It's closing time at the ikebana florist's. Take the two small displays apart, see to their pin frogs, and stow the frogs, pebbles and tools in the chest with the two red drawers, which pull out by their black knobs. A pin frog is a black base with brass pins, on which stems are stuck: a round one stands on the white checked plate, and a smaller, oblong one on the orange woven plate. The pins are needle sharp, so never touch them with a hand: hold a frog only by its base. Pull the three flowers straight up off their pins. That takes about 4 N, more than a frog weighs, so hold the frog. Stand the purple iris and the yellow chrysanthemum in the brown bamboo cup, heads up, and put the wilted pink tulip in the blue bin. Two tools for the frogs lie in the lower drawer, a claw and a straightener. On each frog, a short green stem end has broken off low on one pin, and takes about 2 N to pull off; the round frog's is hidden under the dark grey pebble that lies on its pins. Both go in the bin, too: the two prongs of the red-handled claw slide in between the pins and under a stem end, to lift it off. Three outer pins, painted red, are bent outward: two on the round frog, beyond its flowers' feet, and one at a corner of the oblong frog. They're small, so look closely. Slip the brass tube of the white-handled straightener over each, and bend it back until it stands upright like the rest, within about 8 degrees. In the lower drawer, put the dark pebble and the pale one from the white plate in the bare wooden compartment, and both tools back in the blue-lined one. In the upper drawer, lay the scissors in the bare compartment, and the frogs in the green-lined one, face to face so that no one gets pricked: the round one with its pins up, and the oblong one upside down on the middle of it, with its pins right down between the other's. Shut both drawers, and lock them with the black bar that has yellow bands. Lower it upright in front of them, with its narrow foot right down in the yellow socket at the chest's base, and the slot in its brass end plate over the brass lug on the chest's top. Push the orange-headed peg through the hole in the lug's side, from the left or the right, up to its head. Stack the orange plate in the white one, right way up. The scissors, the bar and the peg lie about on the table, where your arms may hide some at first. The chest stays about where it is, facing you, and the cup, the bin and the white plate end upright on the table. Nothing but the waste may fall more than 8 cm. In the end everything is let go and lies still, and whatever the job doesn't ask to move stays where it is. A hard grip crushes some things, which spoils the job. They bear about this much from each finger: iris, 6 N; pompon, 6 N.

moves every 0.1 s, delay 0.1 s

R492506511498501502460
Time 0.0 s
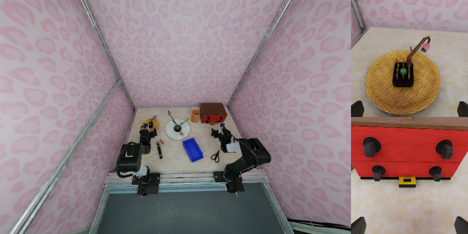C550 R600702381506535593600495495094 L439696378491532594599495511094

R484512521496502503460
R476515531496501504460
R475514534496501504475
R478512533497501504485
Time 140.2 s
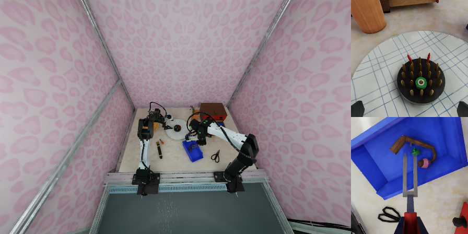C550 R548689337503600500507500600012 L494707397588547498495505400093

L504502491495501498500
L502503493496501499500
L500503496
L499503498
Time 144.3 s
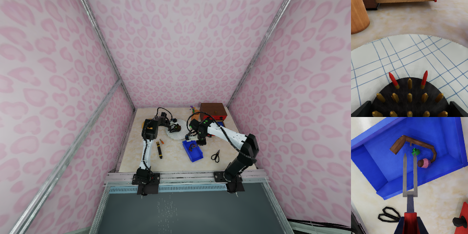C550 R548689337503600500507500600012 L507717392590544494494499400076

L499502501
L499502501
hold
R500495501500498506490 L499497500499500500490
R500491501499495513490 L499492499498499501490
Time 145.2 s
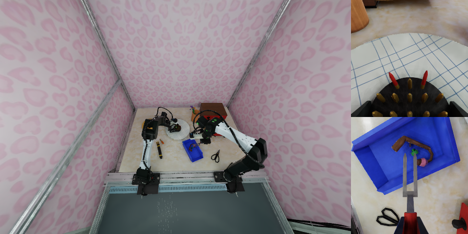C550 R553685338485599500506501600012 L507717392588547494494499400076

R504490503502493522490 L512449476500498495490
R503493504503493521490 L518441474502499491490
R504494506503493521490 L521435476504499489490
R505494506504494520490 L521434474504499488490
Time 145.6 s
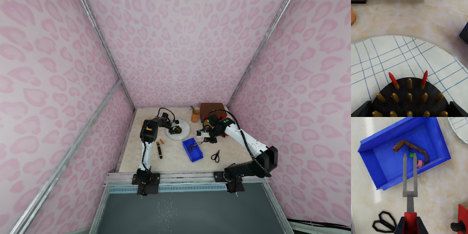C550 R558682339466594501504501600012 L509713384584554495496496400076

R506496507504495520490 L523436471504500487490
R507498507504496520490 L524440469504500486490
R508500507504497520490 L523445468504500487490
R506502509504498517490 L524449466504500486490
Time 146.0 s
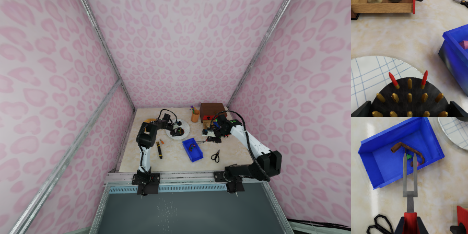C550 R564682340451587503505500600012 L514705373584553497498497400076

R504503509504500515490 L525452465505501486490
R503503510503502513490 L524455465505501486490
R493506506501501509490 L524461464504502486490
R484507503500499506490 L522467466504502486490
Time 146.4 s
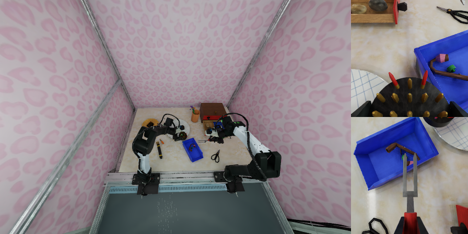C550 R568685342442582505509499600012 L520702360585553498499498400076

R478508501499498504490 L521470469503502487490
R482505502499499504490 L517469480504502487490
R488502504499500504490 L518467486504503487490
R493501504499501504490 L518470486503503488490
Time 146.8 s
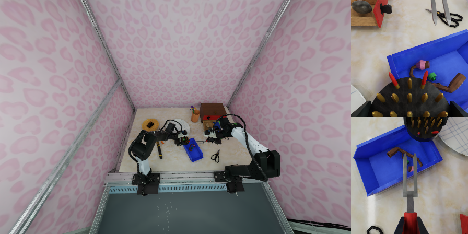C550 R564687341441581504506499600012 L524703351585552498500497400076

R494501503499501503490 L518471485502504488490
R494501502498500503490 L516472483501505489490
R494500502498500503490 L514473485501505489490
R495500501499500503490 L513473487500505489490
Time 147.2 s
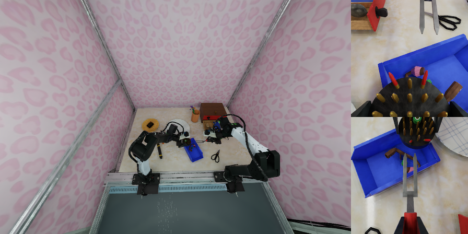C550 R564687342441580505507499600012 L527704348586552499499498400076

R496500501 L514473488500505489490
R498499501 L515473488500506490490
L515474489500506490490
L514474490500506490490
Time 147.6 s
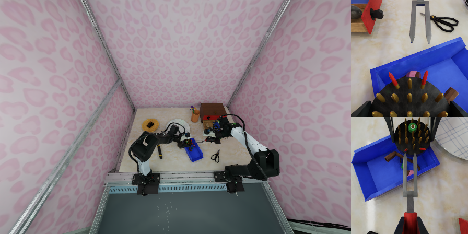C550 R562687342439579505507499600012 L530704346586552498498498400076

L511473493500505489490
L510473495500505489490
L509473496500504489490
L509473497501505489490
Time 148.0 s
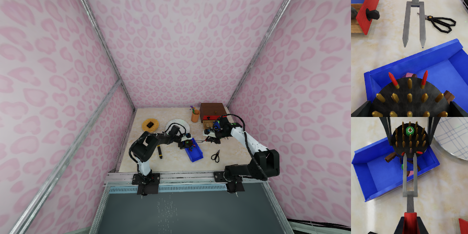C550 R562687342439579505507500600012 L531704345585552497498497400076

L509473497501505489490
L509473496501505489490
L508474496501505489490
L507475495501505490490
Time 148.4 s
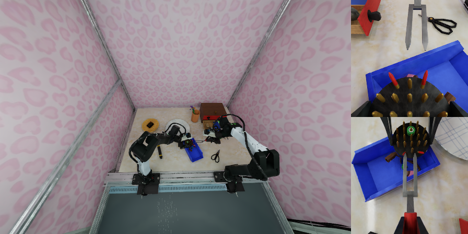C550 R562687342439579505507500600012 L531703345586551497498497400076

L506478494501505492490
L504483495501505494490
L502489496500504496490
L501496497499502498490
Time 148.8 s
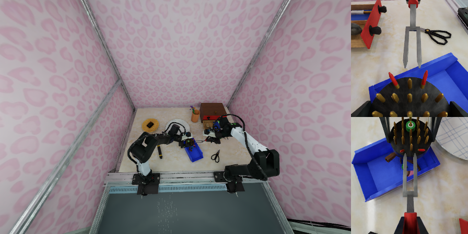C550 R562687342439579505507500600012 L533698344589545495495499400076

hold
hold
hold
hold
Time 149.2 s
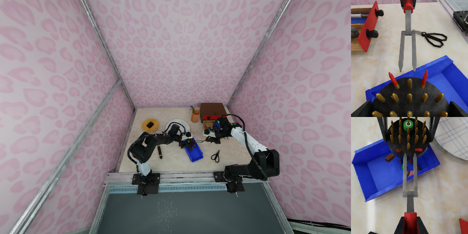C550 R562687342439579504507500600012 L533698343590544493493498400076

hold
R498503501
R496504503500501500490
R495506502
R494506503
R494505502
R493505502
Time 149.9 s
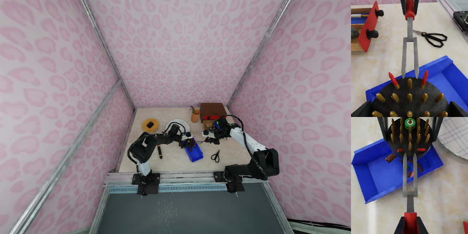C550 R561689342439579503507501600012 L533697343590544493493498400076

R493503503
R493502503
R493501503500502499490
R494500504500503498490
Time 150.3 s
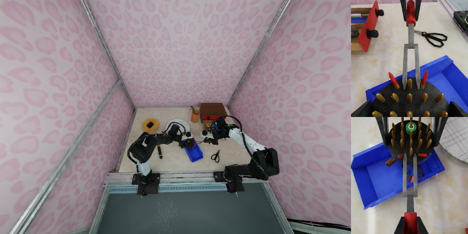C550 R558690342438578503506501600012 L533698344590544493493498400076

R491500505500503498490
R487500505501503498490
R485500506501502498490
R485500506
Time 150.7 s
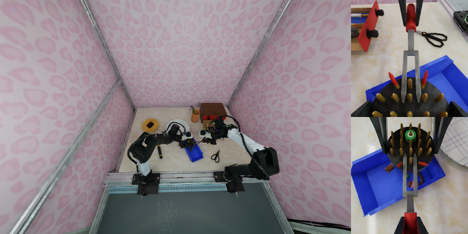C550 R555690342438578504507501600012 L533698343590544493493498400076

R485500505
R485500505
R485500504500501498490
R485500502500500498490
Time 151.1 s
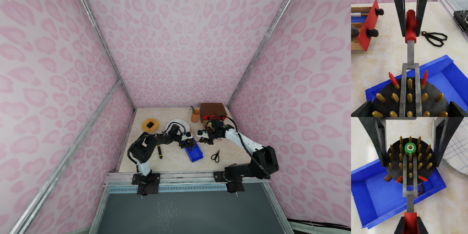C550 R550690343437578504507501600012 L533698343589544493494497400076

R490499501
R495499501
L501498501
hold
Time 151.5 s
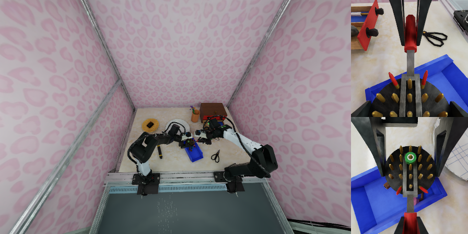C550 R547691343437578504507501600012 L533698343589544493494497400076

R498495501500500501490
R496491501500500504490
R496487500501500506490
R495483500501499509490
R497480501501500511490
R498478500502500512490
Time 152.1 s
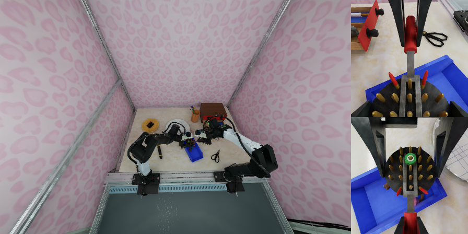C550 R546690343436577504507501600012 L533698344590544493494498400076

R498480500502500510490
R496482498502499508490 L498503498
R495484497502498508490 L497506497
R495485497502498507490 L497507496498500502490
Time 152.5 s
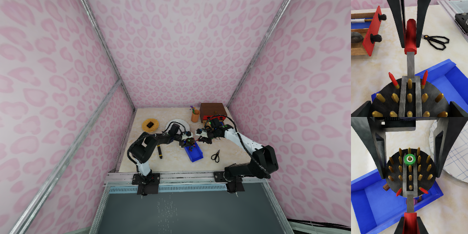C550 R547689344434575505509502600012 L534696345590542494493501400076

R495485497502498507490 L497507496498500502490
R495485497502498507490 L497507496498500502490
R495486498502498507490 L497507497498500502490
R495488498502498506490 L497509498498500503490
R495491499501498505490 L497509498498499503490
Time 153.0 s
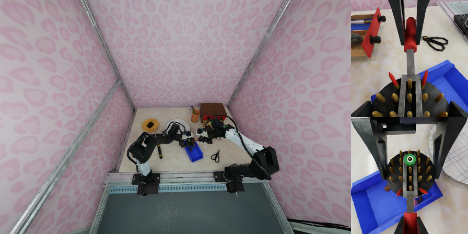C550 R547687343432573505509501600012 L534695344591542494493501400076

R496495499501498504490 L497508498498499503490
R499501502 L499505499
R503505505501501496490 L500503500
R504507506501502495490
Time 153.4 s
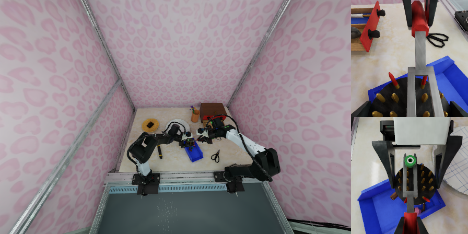C550 R545683342426568503505502600012 L533697344590544494494499400076

R504507506501502495490
R504506506501502495490
R504506505501502496490
R503504504501502497490
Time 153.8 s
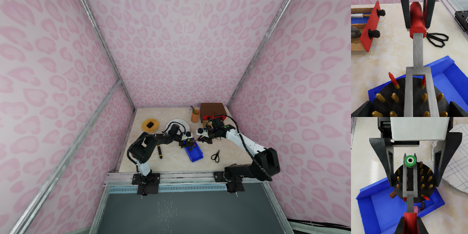C550 R545684342428569503506502600012 L533697344589544494494498400076

R501501503
hold
hold
hold
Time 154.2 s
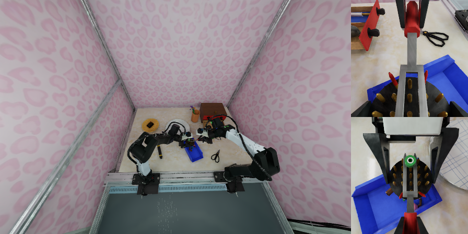C550 R546685343430571505507500600012 L533698344589545494494498400076

hold
hold
hold
hold
L490500498500502499490
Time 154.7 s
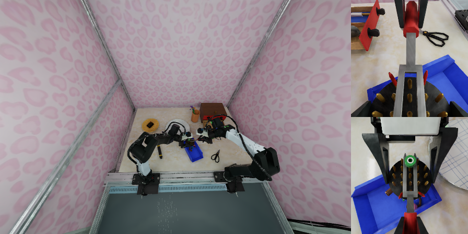C550 R546685343430571505508500600012 L533698344589545494494498400076

L480501497500503499490
L472501495499504499490
L467499494498503500490
R512501490498499495490 L467494493499503499490
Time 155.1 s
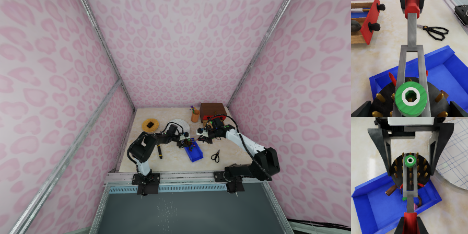C550 R546685343430571505508501600012 L527700345589545494494498400076

R524502481497498490490 L467491491499504498490
R525502480497498489490 L475490491499504498490
R529502482498501487490 L472491494498502498490
R531504486499503485490 L466491497498501498490
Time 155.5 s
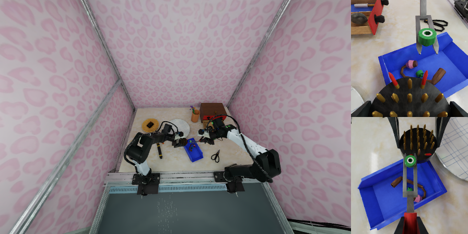C550 R550685340434575503507502600012 L518700346589545495494500400076

R527509491499504479490 L473491496498500498490
R520512494499504475490 L484491492497502498490
R511516496497503472490 L496491487497504498490
R507521494495504470490 L500491486496504498490
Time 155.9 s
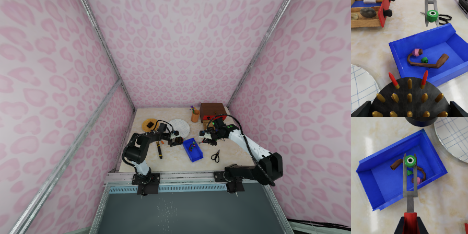C550 R555686338448585506509498600012 L510700349589546498497501400076

R506521494493505468490 L500491489497503497490
R507517493494505468490 L501490490497502497490
R507508495495504468490 L501491492497502497490
R508502495496504468490 L500494494498501499490
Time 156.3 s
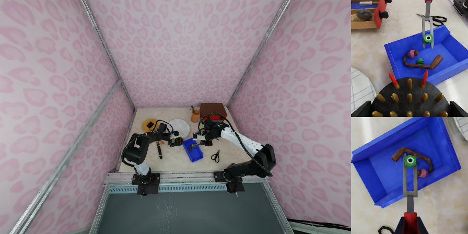C550 R551690337472596502508500600012 L510698347589545496495500400076

R507501496496503474490 L500499495
R508501496497502480490 L500501498
R510502495497502485490
R509502495498501488490
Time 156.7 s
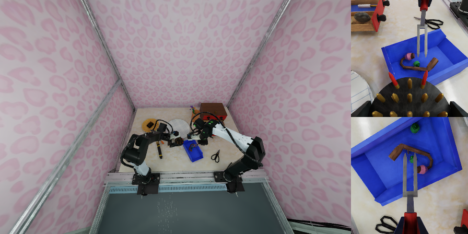C550 R548689338491600501508499600012 L510697346590544494494499400076

R506501496498500490490
R504501497498499491490
R503501497498499491490
R505502497498499492490
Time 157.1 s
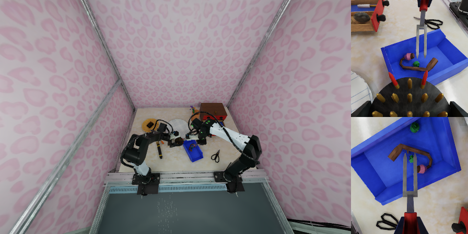C550 R546689338495600502508499600012 L510697346590544494494499400076

R508503495498499492490
R511503495497500493490
R511503495498500493490
R510503496498500494490
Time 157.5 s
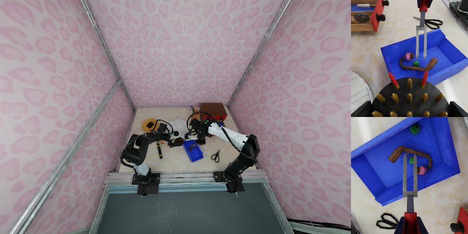C550 R545689338497600502508499600012 L510697345590544494494499400076

R510503496498499494490
R508503496498499495490
R506502497498499496490
R504501498
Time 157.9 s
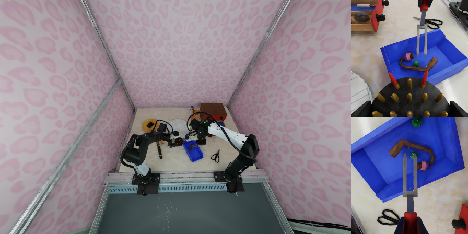C550 R547689338501600500508500600012 L510697345590544494494499400076

hold
hold
hold
hold
